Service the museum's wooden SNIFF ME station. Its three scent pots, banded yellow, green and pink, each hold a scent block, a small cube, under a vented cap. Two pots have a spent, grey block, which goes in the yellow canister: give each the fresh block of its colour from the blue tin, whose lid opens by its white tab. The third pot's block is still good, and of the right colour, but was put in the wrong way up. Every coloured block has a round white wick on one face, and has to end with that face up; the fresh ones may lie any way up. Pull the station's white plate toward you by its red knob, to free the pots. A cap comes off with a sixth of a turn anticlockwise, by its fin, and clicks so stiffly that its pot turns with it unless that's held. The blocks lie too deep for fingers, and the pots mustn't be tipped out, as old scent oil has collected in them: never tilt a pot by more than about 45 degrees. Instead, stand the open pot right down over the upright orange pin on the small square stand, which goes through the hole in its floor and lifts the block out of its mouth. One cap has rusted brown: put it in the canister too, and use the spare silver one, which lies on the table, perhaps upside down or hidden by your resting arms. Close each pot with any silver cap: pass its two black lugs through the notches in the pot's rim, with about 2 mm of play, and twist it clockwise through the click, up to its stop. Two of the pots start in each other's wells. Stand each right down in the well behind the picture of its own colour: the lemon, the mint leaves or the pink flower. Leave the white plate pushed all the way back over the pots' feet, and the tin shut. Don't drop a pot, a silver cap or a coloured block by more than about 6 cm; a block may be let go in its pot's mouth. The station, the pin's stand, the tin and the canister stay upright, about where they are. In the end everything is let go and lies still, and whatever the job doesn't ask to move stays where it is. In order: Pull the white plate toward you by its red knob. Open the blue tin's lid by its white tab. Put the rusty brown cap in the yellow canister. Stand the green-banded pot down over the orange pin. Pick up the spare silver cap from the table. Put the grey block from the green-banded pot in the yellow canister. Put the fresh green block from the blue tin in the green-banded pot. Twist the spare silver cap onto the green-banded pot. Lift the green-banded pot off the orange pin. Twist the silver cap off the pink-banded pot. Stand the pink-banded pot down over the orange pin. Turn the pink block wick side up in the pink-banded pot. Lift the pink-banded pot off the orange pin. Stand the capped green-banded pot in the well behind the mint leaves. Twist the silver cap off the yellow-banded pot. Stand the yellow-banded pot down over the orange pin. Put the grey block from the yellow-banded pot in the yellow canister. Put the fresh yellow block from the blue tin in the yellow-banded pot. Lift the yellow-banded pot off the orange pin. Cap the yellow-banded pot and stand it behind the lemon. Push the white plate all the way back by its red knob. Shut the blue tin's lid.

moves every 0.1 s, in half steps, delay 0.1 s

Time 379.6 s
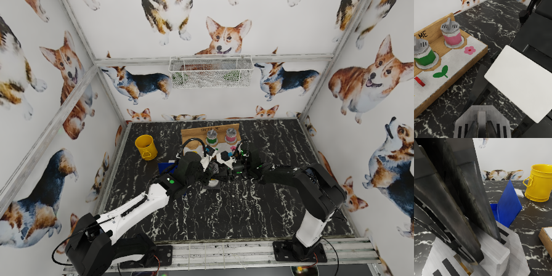C551 R499684351402521495494500600054 L503674352556553563575500434008

L500518500
L500520500501502502493
L499516498
L499510498
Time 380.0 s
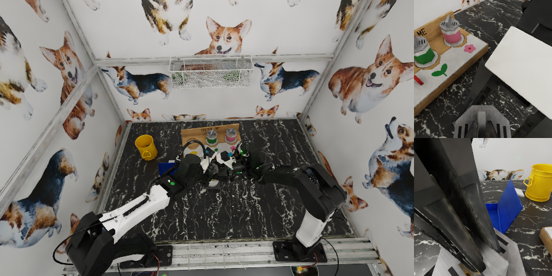C551 R499684351402521494494500600054 L503677352556553564575500434008

L499506498
L499506498
L499506498
L499506498
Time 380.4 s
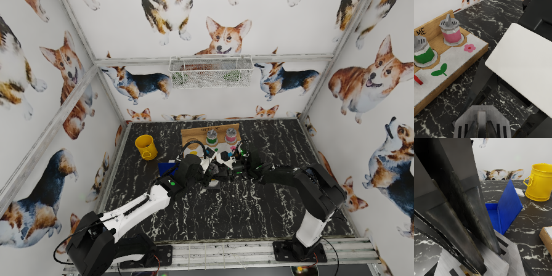C551 R499684351402521494494500600054 L503677352557552564575500434008

L499506498
L499506498
L499506498
L497506499
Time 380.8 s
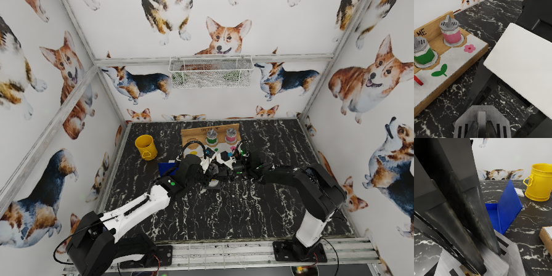C551 R499685351402521495494500600054 L503677352557552564575500433008

L497506499
L499506498
L499506498
L499506498
L497506499
L497506499
L497506499
L499506498
L499506498
L499506498
L499506498
L499506498
L499506498
L497504499
L497506499
L499504498
L499504498
L499506498
L499506498
L499504498
L497504499
L497506499
L499504498
L509508482499530503493
L517510469499560503493
L514512466497576503493
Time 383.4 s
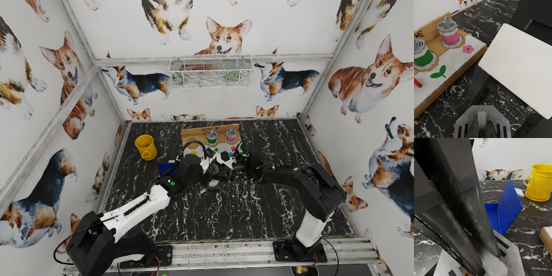C551 R499684351402521494494500600054 L503677352560552561571501430008

L512512460497584503493
L511512456495584504493
L506514454493584504493
L502512455492582502493
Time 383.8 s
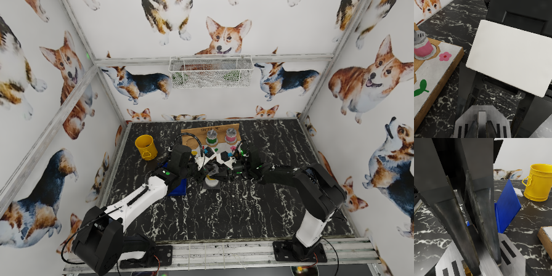C551 R499685351402521495495499600054 L504677352577551539545501410008

R501498496 L498512456490580503493
R499498496 L495510458492576502493
R498498492 L495510458494574502493
R496500489500494500490 L492508456494572502493
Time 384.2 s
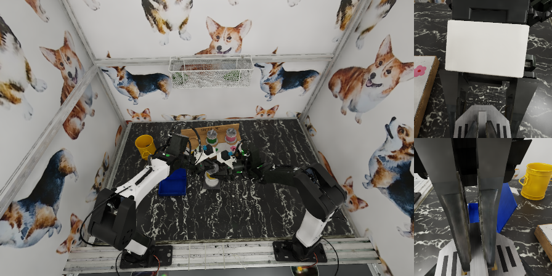C551 R499685352402521497497500600054 L504677352585552506507501400008

R497500490500494500490 L490508457495568504493
R497498490 L490506470495556504493
R497498490 L494504483497546503493
R496498487501492502490 L494502481498532501493
